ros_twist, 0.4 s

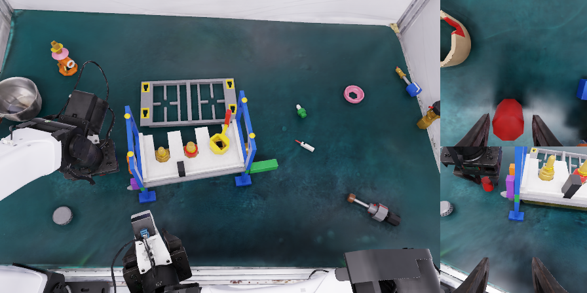R 101 118 97, 76 30 -58, 32 -94 -6, 49. L 280 256 30, 25 6 -97, 22 -97 0, 44. Camera -14 21 724, 44 -5 -90, -2 -100 5

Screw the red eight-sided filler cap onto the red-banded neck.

right_twist: {linear: {x: 0.000, y: 0.000, z: 0.000}, angular: {x: 0.00, y: 0.00, z: 0.00}}
right_gripper: {position: 0.050}
left_twist: {linear: {x: 0.001, y: -0.002, z: -0.010}, angular: {x: 0.00, y: 0.00, z: 0.00}}
left_gripper: {position: 0.044}
